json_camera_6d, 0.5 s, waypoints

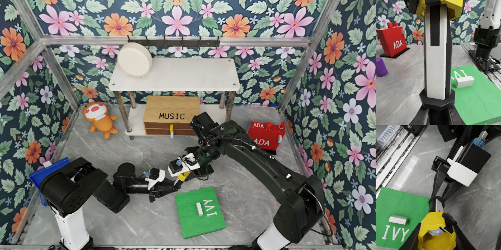R -9 167 736, -56 63 53, -46 -77 44, 37. L -50 233 812, 100 6 8, 1 77 -64, 21. Camera 883, 1 -64 -76
{"right": {"position": [-0.009, 0.167, 0.736], "rotation": [-0.689, -0.001, -0.725, -0.458, -0.774, 0.437], "gripper": 0.037}, "left": {"position": [-0.050, 0.233, 0.812], "rotation": [0.099, -0.640, -0.762, 0.006, 0.766, -0.642], "gripper": 0.021}}

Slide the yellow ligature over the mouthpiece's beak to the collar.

{"right": {"position": [-0.014, 0.169, 0.746], "rotation": [-0.690, 0.022, -0.723, -0.433, -0.813, 0.389], "gripper": 0.032}, "left": {"position": [-0.050, 0.233, 0.812], "rotation": [0.099, -0.640, -0.762, 0.005, 0.766, -0.642], "gripper": 0.010}}
